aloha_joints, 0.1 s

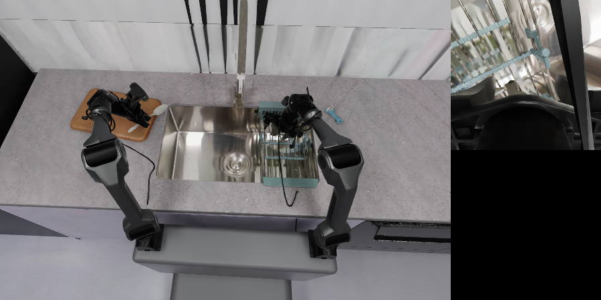R joints 16 115 -89 12 61 32, 405 -148 264, 16 28 -95, 33 89 32, 77. L joints 23 110 -86 -32 63 80, 424 366 305, 35 -35 -87, 70 72 -1, 8. Camera -193 18 1177, 48 3 -87, 4 -100 -1
[0.402, 1.917, -1.495, -0.562, 1.103, 1.400, 0.10, 0.274, 2.006, -1.558, 0.206, 1.059, 0.551, 0.91]

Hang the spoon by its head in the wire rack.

[0.342, 1.838, -1.417, -0.617, 1.118, 1.483, 0.00, 0.255, 1.981, -1.524, 0.390, 1.124, 0.629, 0.92]
